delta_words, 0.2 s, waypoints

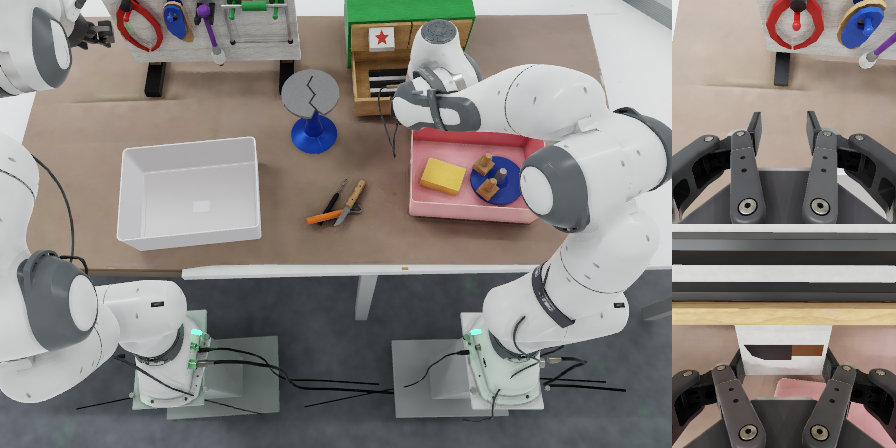R 193 1071 734, 0 100 10, 100 0 5, 68. L -497 767 716, -4 87 49, 100 0 8, 44. Camera 1110, -1 92 38, 100 1 0

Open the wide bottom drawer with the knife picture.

R right 2 up 3 away 5 tipaway 1 open 16 L right 0 close 1
